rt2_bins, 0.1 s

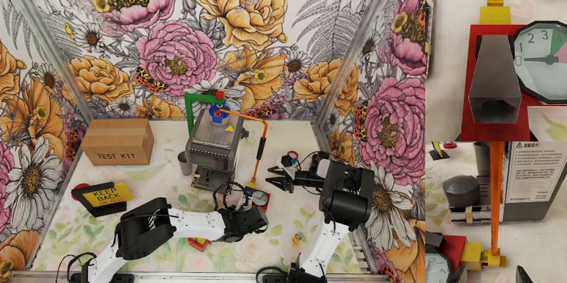R 359 -264 97, 31 89 -33, 94 -33 1, 43. L 244 -160 25, 65 -26 -71, -36 -93 0, 45. Camera -124 -52 883, 64 1 -77, 1 -100 -1

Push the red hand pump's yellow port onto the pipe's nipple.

0 128 128 128 128 128 128 138 129 129 128 129 127 128 80
